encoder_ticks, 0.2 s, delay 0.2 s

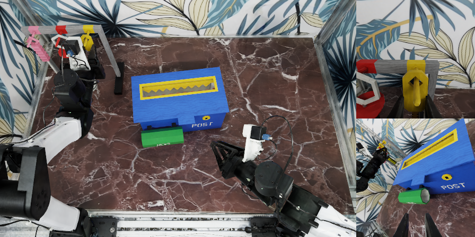R joints 52 38 19 3 13 48, 210 -93 201, 74 61 -29, 29 -67 -68, 24. L joints -4 96 48 49 -5 0, 501 281 250, 100 1 0, 1 -100 0, 29. Camera 3 1 867, 40 2 -92, 0 -100 -2
2644,2485,2262,2087,2191,2598,24,2003,3142,2599,2602,1994,2047,29

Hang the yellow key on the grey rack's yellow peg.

2644,2485,2262,2087,2191,2598,25,2003,3142,2598,2604,1994,2047,42
